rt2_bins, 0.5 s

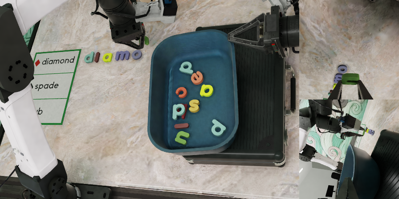R 320 -48 132, -1 100 -4, 24 -3 -97, 0. L 366 188 74, -2 3 -100, -95 -32 1, 24. Camera -121 -205 779, 40 40 -83, 17 -92 -36

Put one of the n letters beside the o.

0 128 128 128 128 128 128 255 131 130 109 131 128 107 202
